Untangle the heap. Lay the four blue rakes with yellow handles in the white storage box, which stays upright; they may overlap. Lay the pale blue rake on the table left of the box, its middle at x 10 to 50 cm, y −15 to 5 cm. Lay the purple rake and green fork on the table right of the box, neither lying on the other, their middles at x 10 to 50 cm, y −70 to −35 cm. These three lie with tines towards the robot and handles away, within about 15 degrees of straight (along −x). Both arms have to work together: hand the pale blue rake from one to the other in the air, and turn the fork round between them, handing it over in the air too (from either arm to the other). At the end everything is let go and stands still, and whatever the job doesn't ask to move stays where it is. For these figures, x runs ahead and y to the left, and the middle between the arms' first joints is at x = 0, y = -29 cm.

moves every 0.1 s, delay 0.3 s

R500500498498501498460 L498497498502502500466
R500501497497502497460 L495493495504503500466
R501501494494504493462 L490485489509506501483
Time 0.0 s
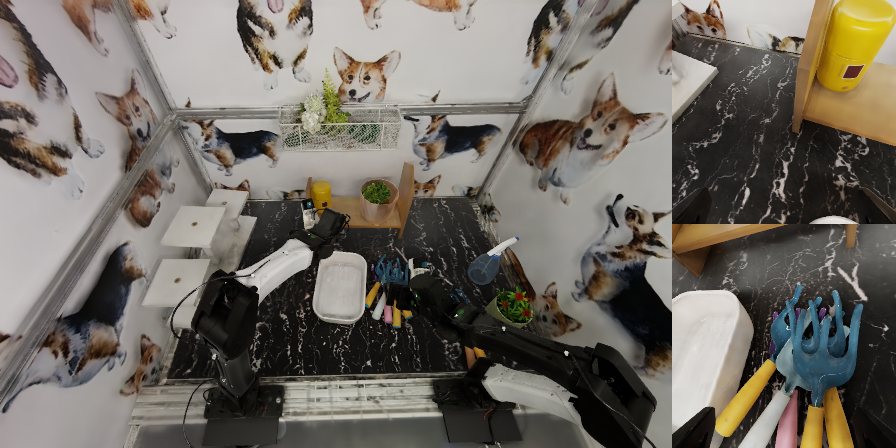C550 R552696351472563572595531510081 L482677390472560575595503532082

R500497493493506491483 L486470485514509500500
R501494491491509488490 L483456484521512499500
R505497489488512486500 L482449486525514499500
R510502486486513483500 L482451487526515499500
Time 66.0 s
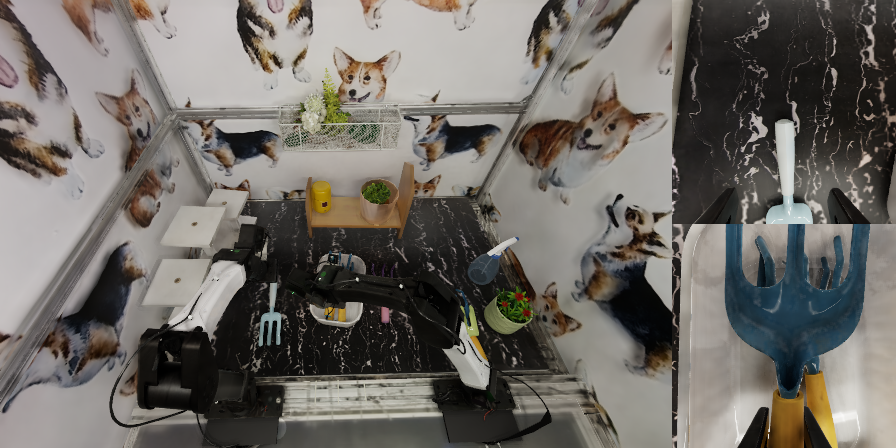C550 R502709349512587548599495484021 L449692359499592540600500503056

R499527504
R500526502
R500524501498501501514
R500524501498501501511
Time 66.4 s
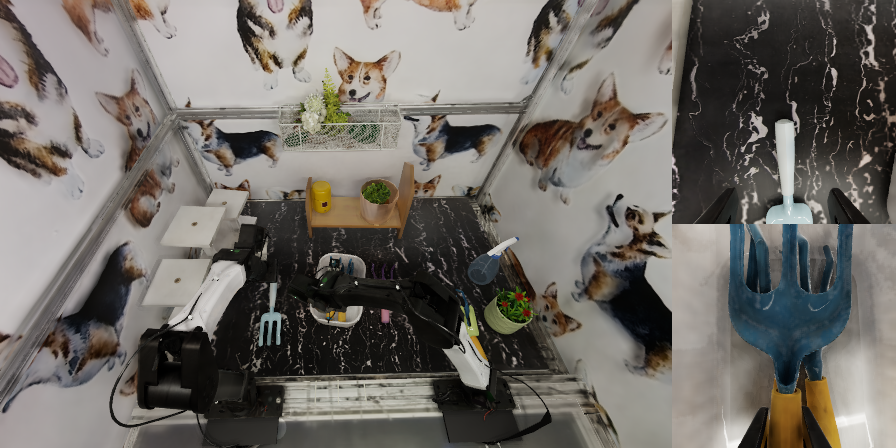C550 R502712350510586550599497484021 L449692359499592540600500503056

R500524500497501501509
R501516500497501501500
R500508500498501502500
R501507499497501502500
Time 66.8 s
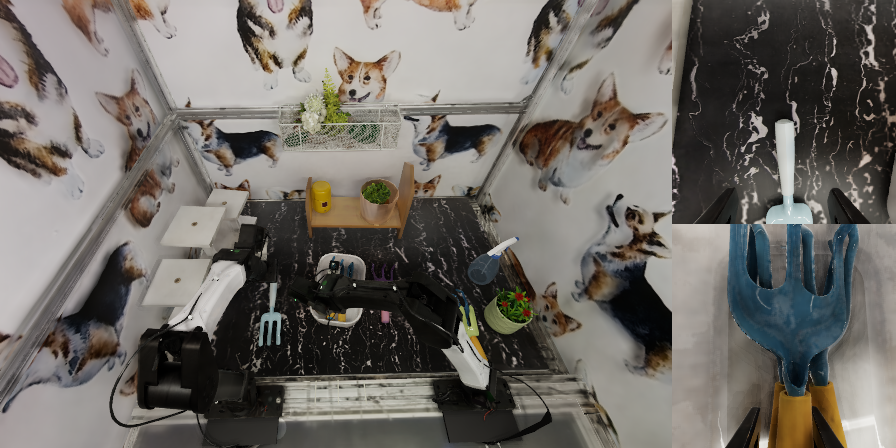C550 R502717350511586550599497484031 L449692359499592540600500503056

R502507499497501501500
R502506499497501501500
R502501498497501501500
R502495498497501501500
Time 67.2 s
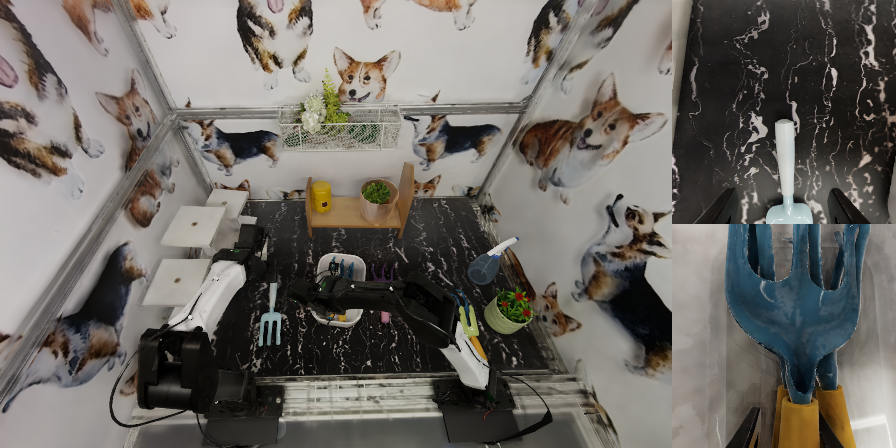C550 R502717350510586551599497484031 L449692359499592540600500503056

R501482498497501501500
R500469498497500501500
R503455499496499501500
R507445498496498502500
R519445496494495501520
R527448494492493500520
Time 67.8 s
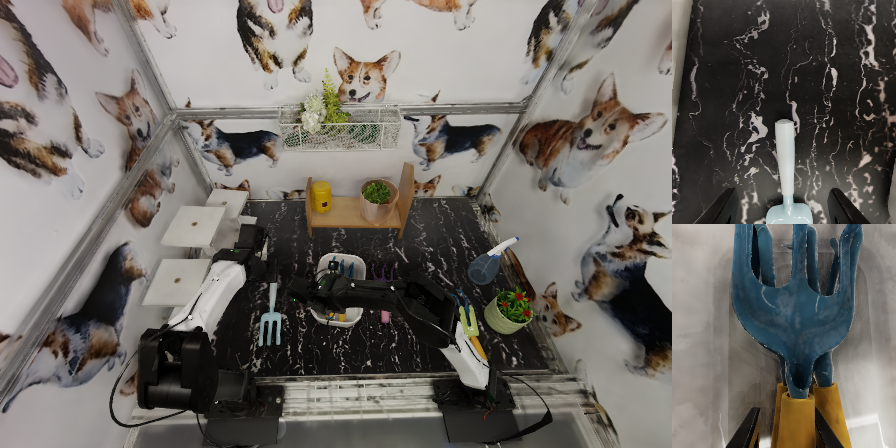C550 R501713350512586550599496484031 L449692359499592540600500503056

R538463494488489498512
R547480493486487496500
R541494491486488496500
R538500489486487496500
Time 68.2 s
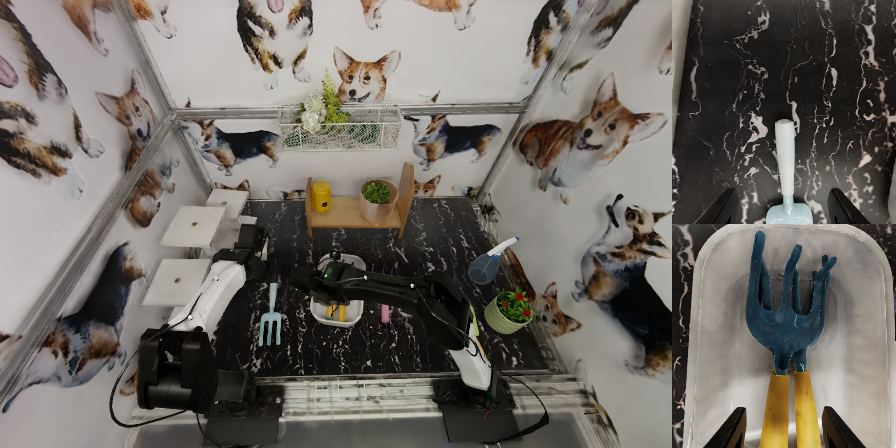C550 R506697350508587548599496490050 L449692359499592540600500503056

R535501489486485498500
R533500490487485499500
R534498492487485501500
R535497494487484501500
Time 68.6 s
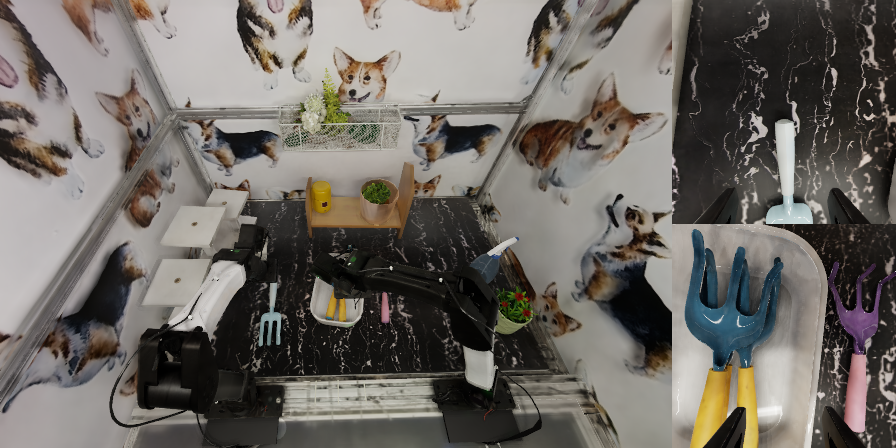C550 R521698348513591538599486502050 L449692359499592540600500503056

R530499492488485501500
R526499492489486502500
R522500491490487502500
R519500491491489502500
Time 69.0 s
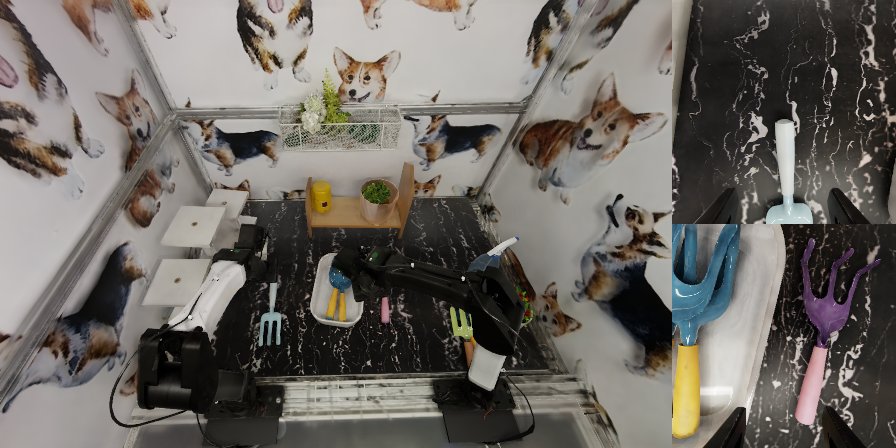C550 R534698348513595529597482515050 L449692359499592540600500503056

R516499493492490503500
R513499493493492503500
R509498493494494504500
R503497494494485502500
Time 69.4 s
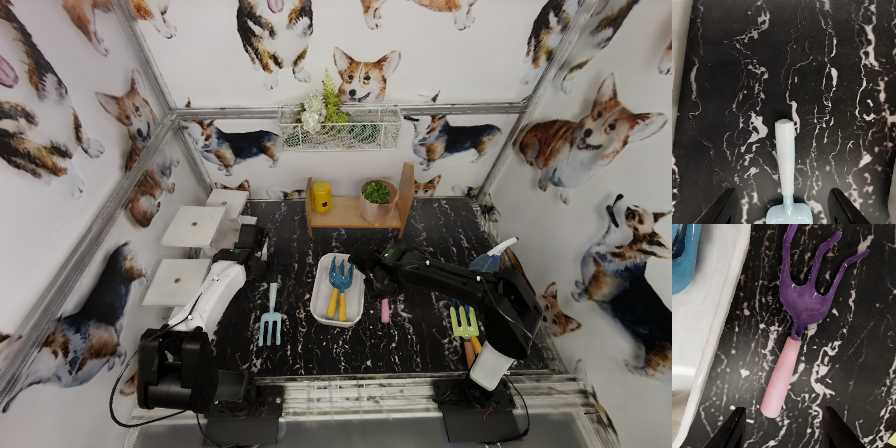C550 R541699347513596524595481525050 L449692359499592540600500503056

R500497494494476500500
R499497494493460496500
R499497495492448493500
R500497495491439491500
